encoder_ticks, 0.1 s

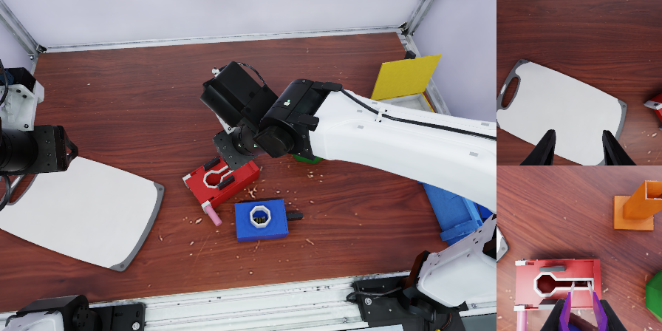R joints 49 99 79 -41 10 17, 296 8 136, 43 25 -87, 51 -86 0, 30. L joints 1 65 64 -61 2 1, 272 307 196, 47 -1 -88, 0 -100 1, 47. Camera 10 11 617, 44 -5 -90, -9 -100 0
2610,3172,2942,1578,2163,2238,30,2062,2787,2778,1354,2065,2056,47

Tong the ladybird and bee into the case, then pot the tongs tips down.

2611,3175,2921,1609,2162,2238,30,2062,2787,2778,1354,2065,2056,48
